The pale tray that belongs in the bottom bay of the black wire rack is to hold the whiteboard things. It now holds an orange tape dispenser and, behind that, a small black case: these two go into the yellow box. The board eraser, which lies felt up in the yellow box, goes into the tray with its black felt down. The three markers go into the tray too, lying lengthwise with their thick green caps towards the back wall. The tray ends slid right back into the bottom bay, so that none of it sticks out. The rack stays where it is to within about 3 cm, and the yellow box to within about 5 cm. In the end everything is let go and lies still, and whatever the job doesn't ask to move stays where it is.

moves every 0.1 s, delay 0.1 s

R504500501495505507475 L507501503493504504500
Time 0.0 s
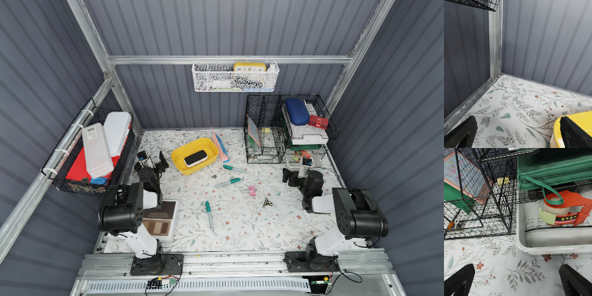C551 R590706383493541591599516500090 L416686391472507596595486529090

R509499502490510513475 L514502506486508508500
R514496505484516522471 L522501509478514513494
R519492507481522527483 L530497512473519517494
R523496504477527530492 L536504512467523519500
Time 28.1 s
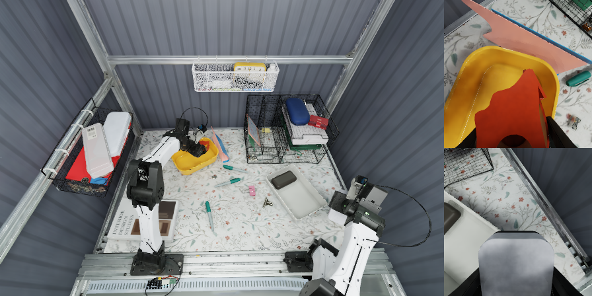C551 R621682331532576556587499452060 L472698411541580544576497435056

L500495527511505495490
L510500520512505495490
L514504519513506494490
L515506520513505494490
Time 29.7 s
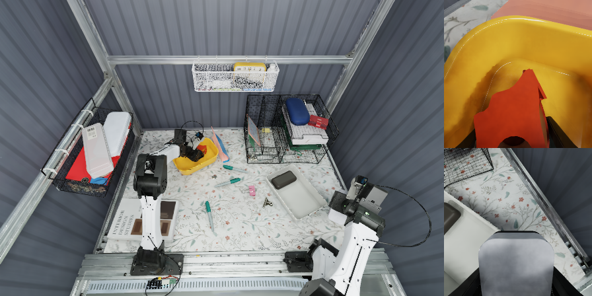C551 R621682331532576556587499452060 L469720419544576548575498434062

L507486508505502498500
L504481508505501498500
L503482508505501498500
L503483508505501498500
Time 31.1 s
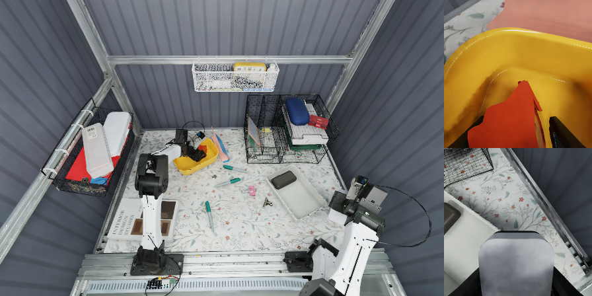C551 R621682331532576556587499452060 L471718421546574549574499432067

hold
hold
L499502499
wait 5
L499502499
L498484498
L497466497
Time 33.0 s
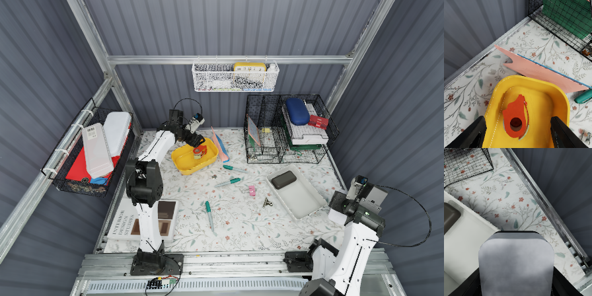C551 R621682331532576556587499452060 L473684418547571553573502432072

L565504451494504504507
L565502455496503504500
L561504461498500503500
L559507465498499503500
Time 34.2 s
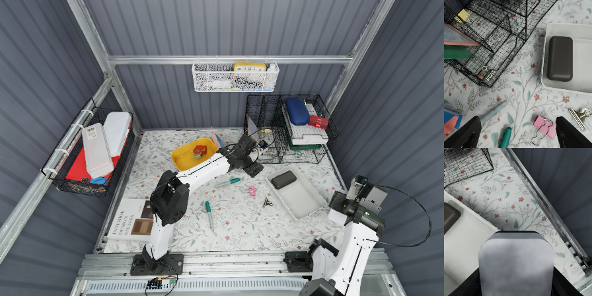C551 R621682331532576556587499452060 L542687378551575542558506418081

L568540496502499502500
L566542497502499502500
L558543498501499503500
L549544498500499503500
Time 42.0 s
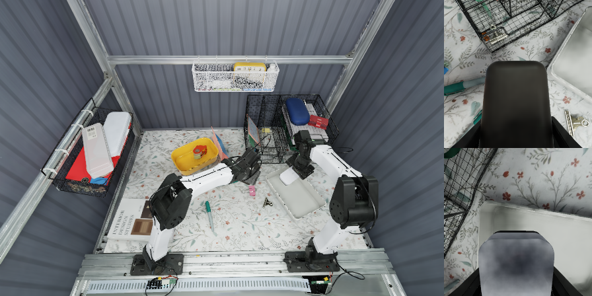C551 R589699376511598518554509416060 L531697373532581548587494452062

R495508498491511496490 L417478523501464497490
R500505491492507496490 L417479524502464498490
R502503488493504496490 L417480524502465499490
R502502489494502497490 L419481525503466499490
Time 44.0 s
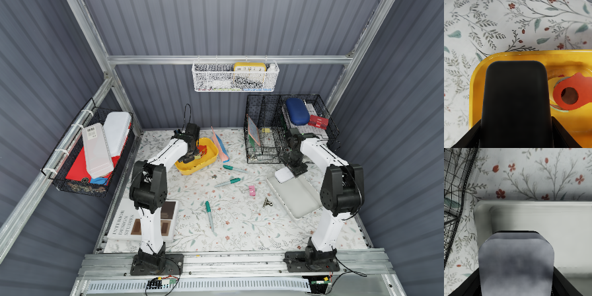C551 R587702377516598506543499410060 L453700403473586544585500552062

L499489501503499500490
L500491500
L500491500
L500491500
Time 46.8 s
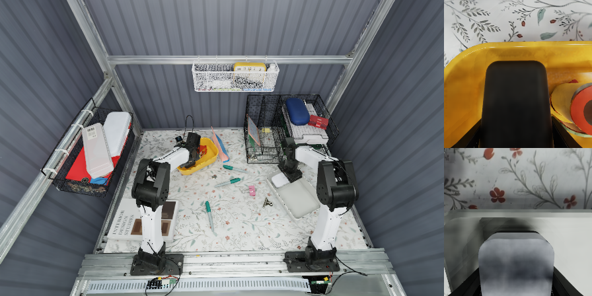C551 R587718379516598508543501410060 L452713404473583548585497553062

R499508493498501500514 L497520496497501501514
R499506494498501500511 L497520496496501501511
R499504496499501500510 L497517496496501501510
R499503498 L498512497497500501500
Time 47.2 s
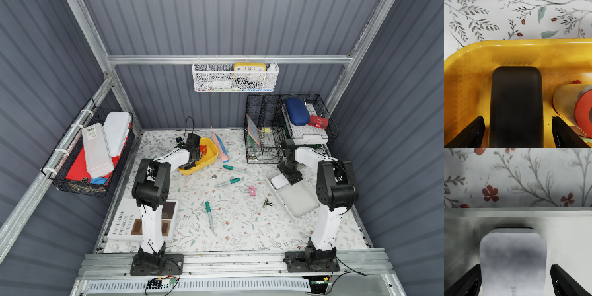C551 R587719377516598507542500409071 L452715405473583549585497552073

R499502498 L498510495497500501500
L498509494496500501500
L498509493496500500500
L497509493496500500500
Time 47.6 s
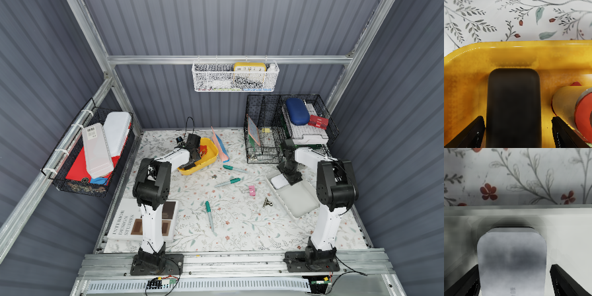C551 R586720377516598507542500409071 L452715405473583550586497551073

L498508493496499500500
L498508493497499500500
L498508494497499500500
L498507494
L498506495
L498505495
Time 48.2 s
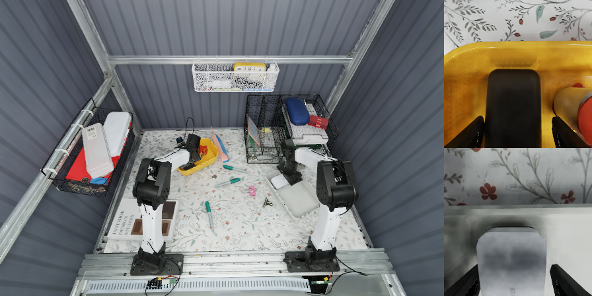C551 R586720377516598507542500409071 L452716405473583549586497551073

L498505495
L499505495
L499505495
L498505495
L499505495
L499505495
L499505495
L499505495
R500483500 L500486496499500500500
R499466500 L501467497
R490448496500496501494 L499451491498500499500
R481435493501493501494 L498433490500500498500
R461444480500485502474 L494429483500500495500
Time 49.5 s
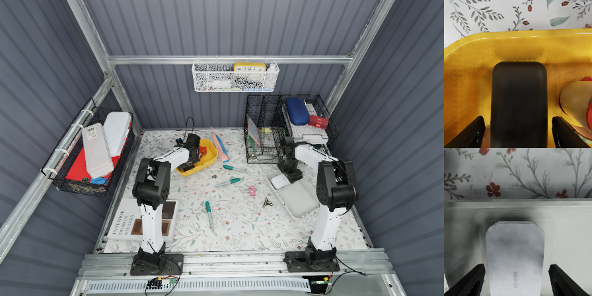C551 R585714377516599506543498410066 L451716401472587541586504551073

R446458470498478503477 L489430476499500493500
R436478462495473503487 L482438463495501490500
R433490461494470503500 L476448451490501488500
R434495461494470503500 L476457447489502488500
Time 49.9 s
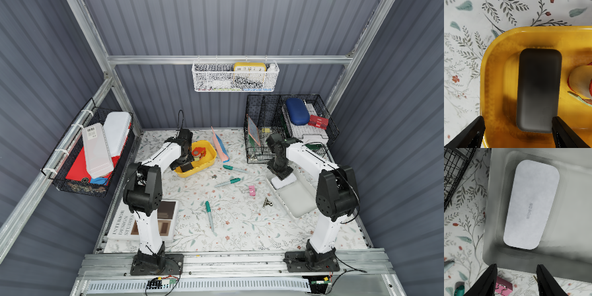C551 R569703372513599509560499420042 L446706392476592532585504553073

R434495462495470504500 L482465450490503488500
R433493464495471504500 L492470463494504489500
R433494465495471504500 L498472475498505491500
R432495467495470504500 L502473490504505494500
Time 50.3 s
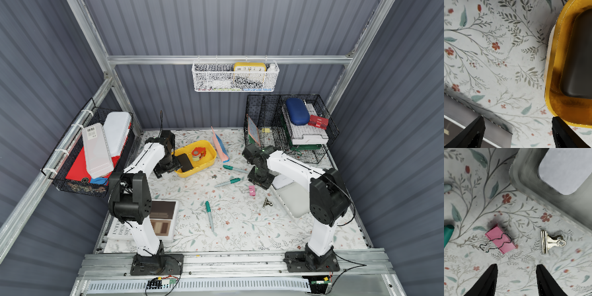C551 R542704358508599506585497448041 L435701373487599510583506555073

R431498468495470503500 L505473500508505497500
R432500467494470502500 L506472508510504499500
R431499468494470502500 L505472512512504499500
R433498468494470502500 L505472513512503500500
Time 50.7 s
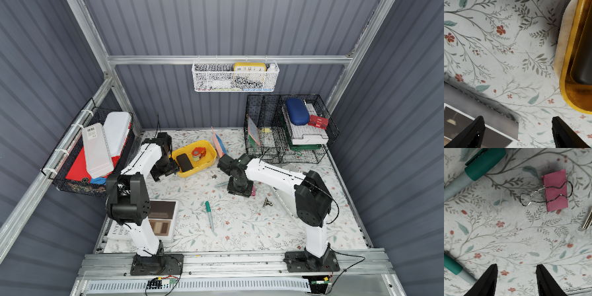C551 R518705347504600504598497479041 L435702369491599504584505554073

R435498468493470501500 L504472513512503500500
R444498470494473500500 L504474513512503500500
R453499473494476500500 L502479512510502500500
R470498478494481499500 L502487510506501500500
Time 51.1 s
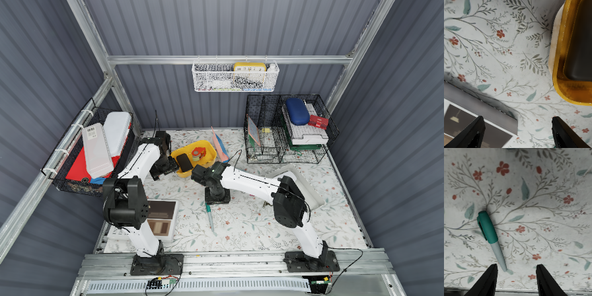C551 R495706338500600501600500509041 L435697370491599510585502553073

R479497484495485498500 L502495507503501500500
R492496491496491498500 L502500504
R499497495497495498500 L501503501
R504497496497497498500 L501503500
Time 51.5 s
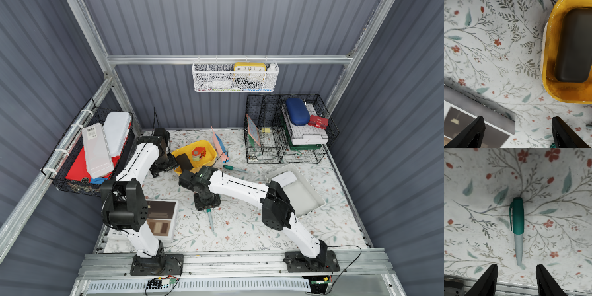C551 R486706333500600499597500523041 L436694372491598515585499552073

R503497498498498499500 L500503500
R501497499 L500503500
R500497499 L500503500
R500497500 L500503500
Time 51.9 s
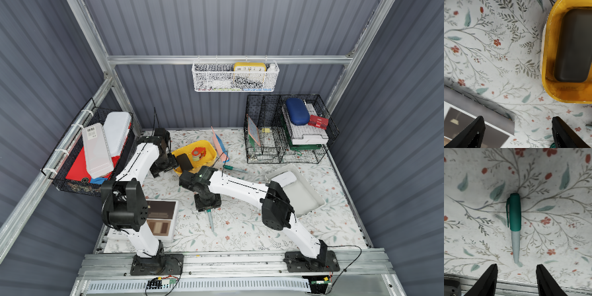C551 R487706333502600498597499524041 L436694372492598515585499552073

L500502500
L500502500
L500502500
L500502500
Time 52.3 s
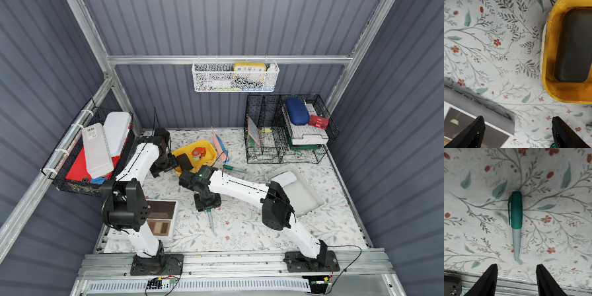C551 R487705332502600497597499525041 L436694372491598515585499552073

hold
hold
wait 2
R499513499
R499526498
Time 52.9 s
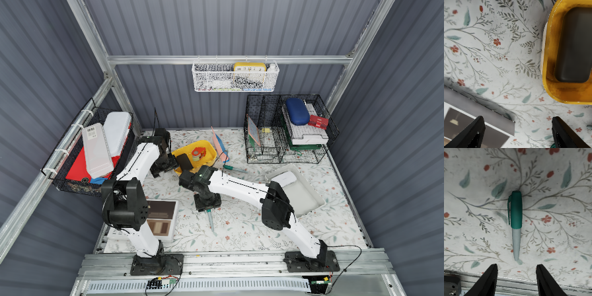C551 R487705332502600497597499525041 L436695372491599515585500552073

R500537498
R498539499
R494531502502501504500
R492525503502501504500
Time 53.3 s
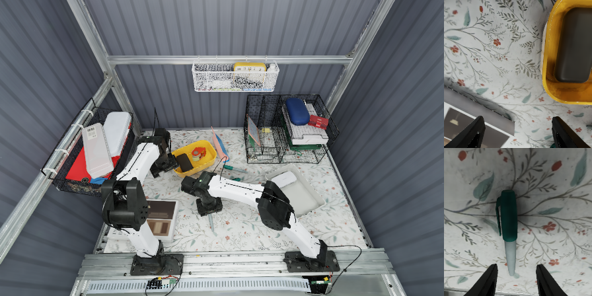C551 R489716331505600495597497525041 L436695372491599515585500552073

R493521502502501504500
R494519502501501503500
R497515500
R498509500
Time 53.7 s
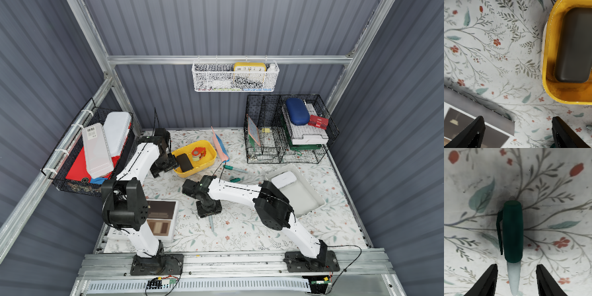C551 R488721332502600496597499525041 L436695372491599515585500552073

R499506500
R500505499
R501505499
R501505499
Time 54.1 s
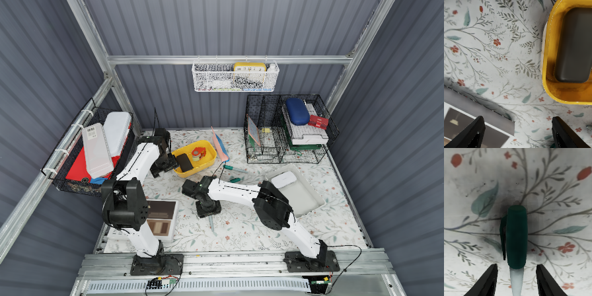C551 R487722332501600497597500525041 L436695372491599515585500552073

R501504499500501500460
R501502499500501500460
R500501500500501500484
R500501500500501500487
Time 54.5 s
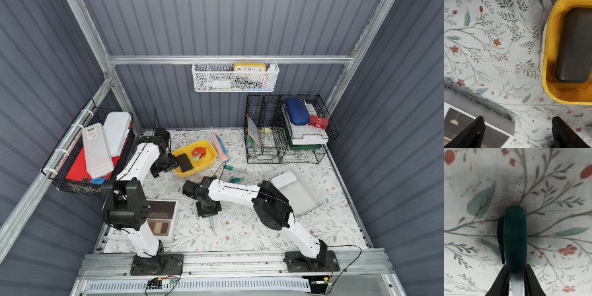C551 R487723332501600497597500525014 L436695372491599515585500552073

R500501500500501500487
R500500500500501500487
hold
hold
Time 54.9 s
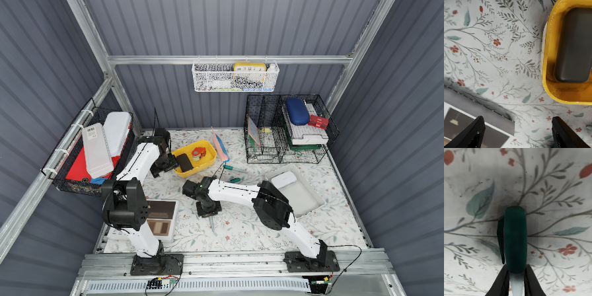C551 R487723332501600496597500524014 L436695372491599515585500552073

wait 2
R500483500
R500465500
R507445501
R513430503
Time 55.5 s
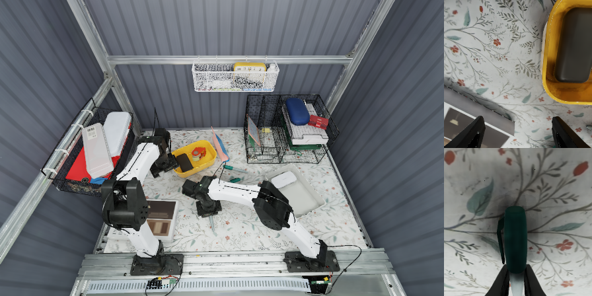C551 R487720332502600496597499524015 L436695372491599515585500552073

R540436505500497500490
R561441508500496501490
R579456514500495501490
R582471518501494502490
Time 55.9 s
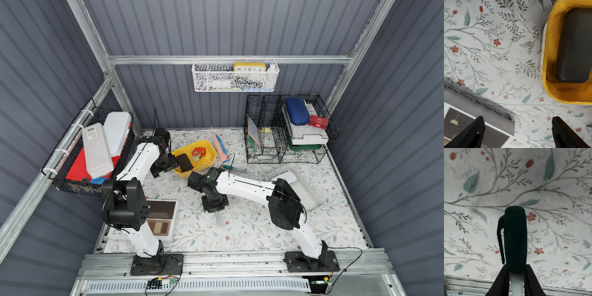C551 R499707332503600495597498524015 L436695372491599515585500552073

R577484518502492503490
R572490517503490504490
R569489519504489505490
R569488521505488505490
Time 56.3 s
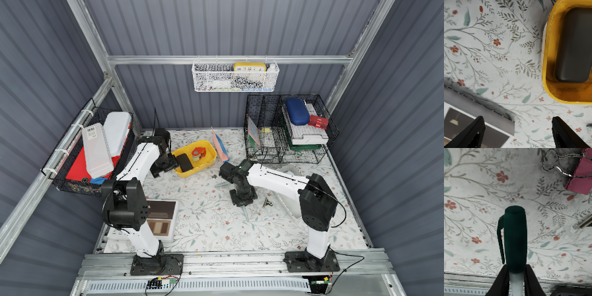C551 R527705336505600492597497525015 L436695372491599515585500552073

R571488522505488505490
R572490521505487504490
R573491520505487503490
R573492518505486502490
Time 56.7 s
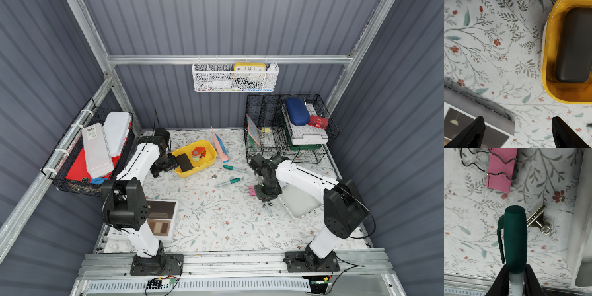C551 R552705342502600492596500527015 L436695372491599515585500552073

R565492516505486501490
R558492514504485500490
R543492511504486500490
R533491509504487500490
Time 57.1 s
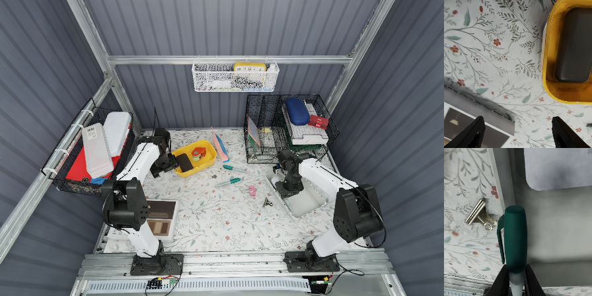C551 R574706346501600493595502531015 L436695372491599515585500552073

R518491505504490500490
R509490503504492500490
R504490502504494499490
R503490502503496499490
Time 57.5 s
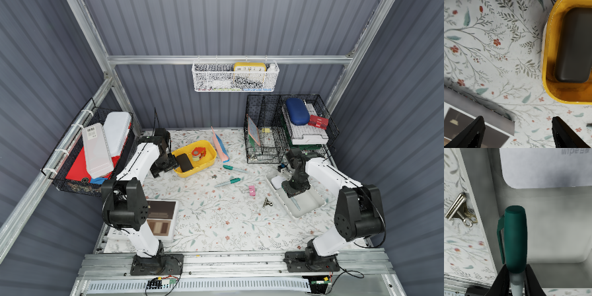C551 R579706347501600493593502538015 L436695372491599515585500552073

R503489502503497499490
R503489502503497500490
R502490502503498500490
R502492501
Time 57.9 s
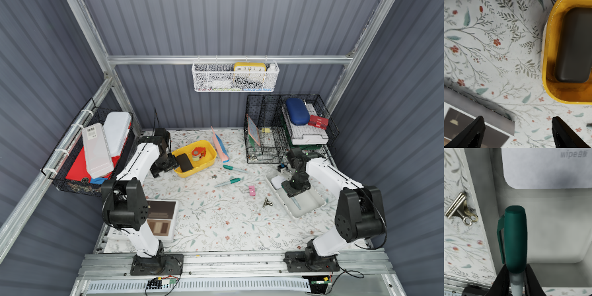C551 R580705348501600495592501540015 L436695372491599515585500552073

R501495501
R501497501
R500498501
hold
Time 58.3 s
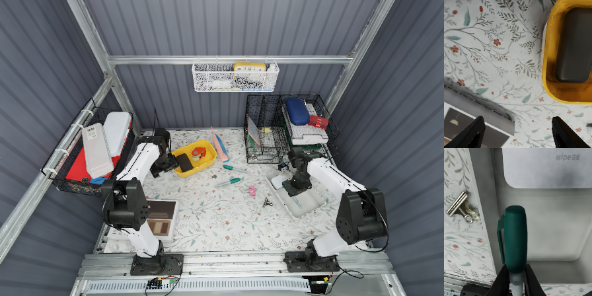C551 R580703348501600496591500541015 L436695372491599515585500552073

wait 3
R501512501
R501524501501500500490
R502534499
R502540497
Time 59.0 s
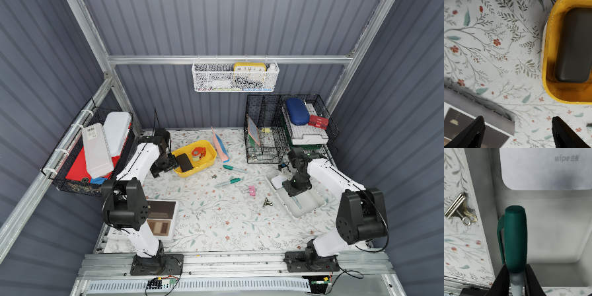C551 R580706348501600497591500541015 L436695372491599515585500552073

R501537500
R501535502
R500533503
R500531502
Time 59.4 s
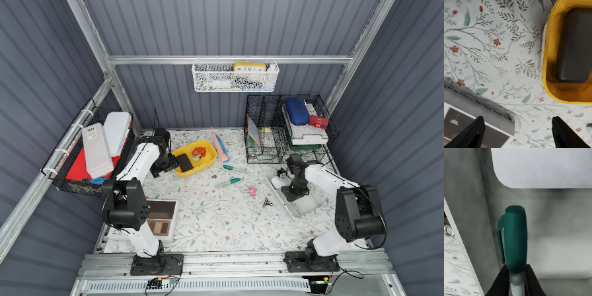C551 R581715346501600497591500540015 L436695372491599515585500552073

R500524502
R500517501
R500512500
R500510497
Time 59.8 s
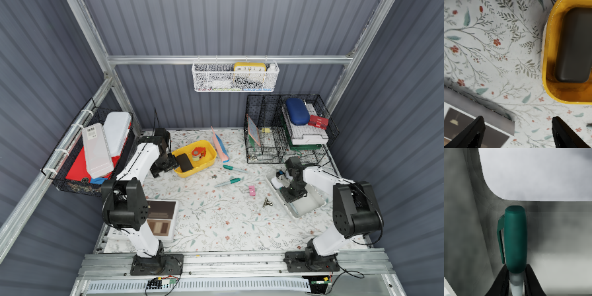C551 R581719348501600498591500540015 L436695372491599515585500552073

R501511495498499499514
R501511495497499499511
R501509495497499499509
R500505497
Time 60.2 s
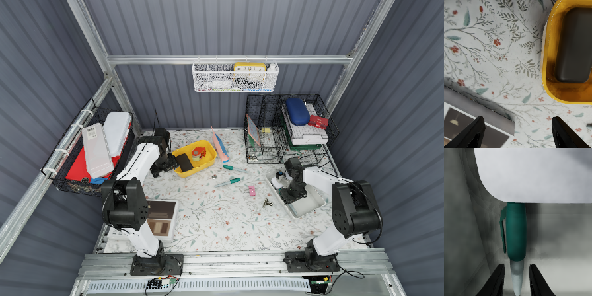C551 R581721347501600498591500541026 L436695372491599515585500552073

R500502498
hold
hold
hold
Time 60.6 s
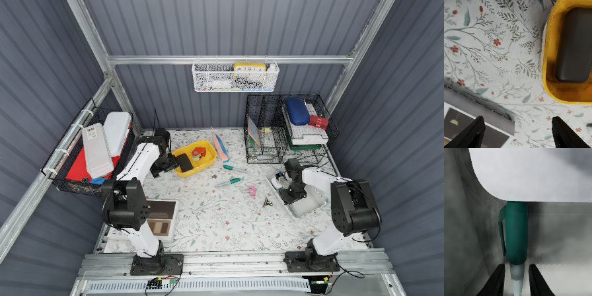C551 R581722347502600497591500541025 L436695372491599515585500552073

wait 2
R499483500
R500467500
R500446500
R500430502
R493436500501505501504
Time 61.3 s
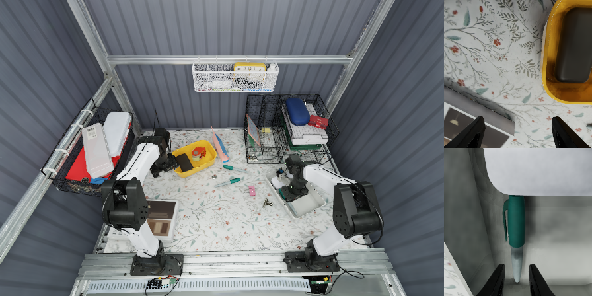C551 R581713348502600497591500541025 L436695372491599515585500552073

R486449497498510501500
R471472498496522502514
R457485504496532503512
R446496511497541504506
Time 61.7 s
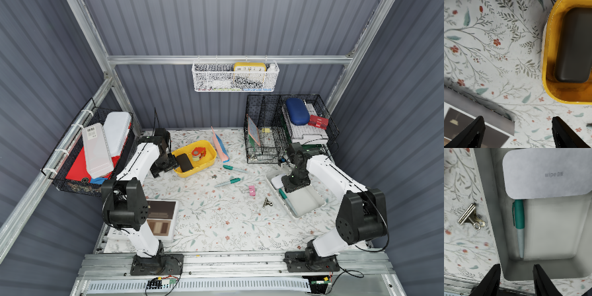C551 R576699351501600500595499533037 L436695372491599515585500552073

R442500516498547505500
R439499520499551506500
R438498524499553506500
R437499525499554506500
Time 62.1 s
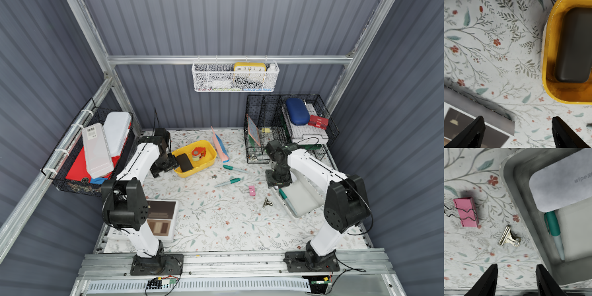C551 R558700356499600497600501495040 L436695372491599515585500552073

R437500525498554506500
R437501523496554506500
R437502523495553506500
R439503521494552506500
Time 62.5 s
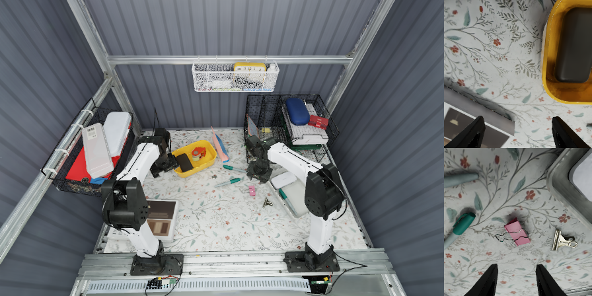C551 R538702365494600498587505450040 L436695372491599515585500552073

R442504517492551505500
R449503514491547504500
R455503511491542503500
R468502505492534502500
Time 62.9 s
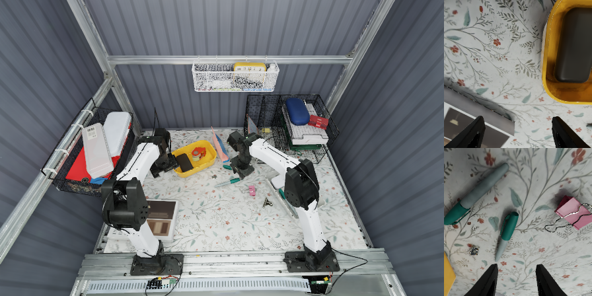C551 R519704373487599499556506418040 L436695372491599515585500552073

R477501501492527501500
R488500497493518500500
R494499496495511500500
R498499494496506500500
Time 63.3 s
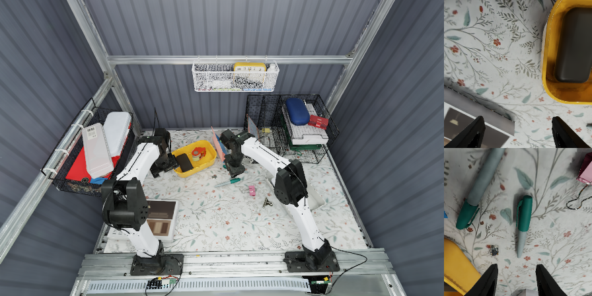C551 R512705376485599498535503407040 L436695372491599515585500552073

R498499494497504500500
R498499495497503500500
R498499495497502500500
R498499496
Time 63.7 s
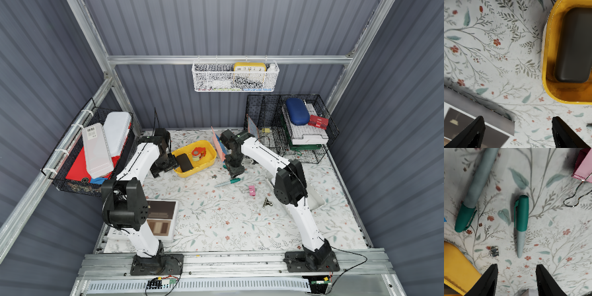C551 R512705375485599497532502405040 L436695372491599515585500552073

R498500497
R498501498
hold
hold
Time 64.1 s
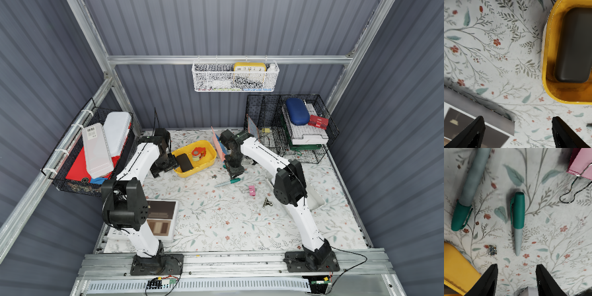C551 R512705374485599495531500405040 L436695372491599515585500552073

hold
hold
hold
R498513500
R496526499500501500500
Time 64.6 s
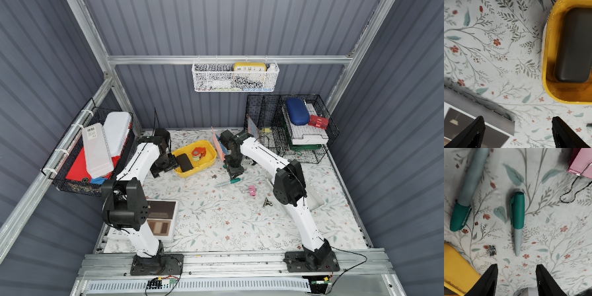C551 R512705374485599495531500405040 L436695372491599515585500552073

R495538498
R493541499
R491535503502502502500
R492528504503502502500
